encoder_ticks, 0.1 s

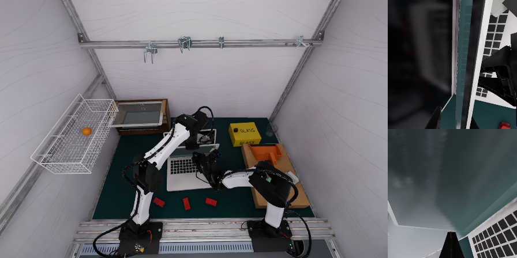R joints 53 107 49 39 25 89, 354 46 127, 86 43 -28, -17 -28 -94, 0. L joints -38 119 124 -84 -10 46, 361 60 196, 28 1 -96, -96 -7 -28, 25. Camera -134 52 890, 66 0 -75, -1 -100 0
2648,3266,2605,2496,2335,3064,0,1613,3402,3463,1097,1933,2570,25

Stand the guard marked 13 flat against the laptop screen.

2648,3266,2605,2496,2335,3064,0,1586,3330,3397,1148,1863,2551,35
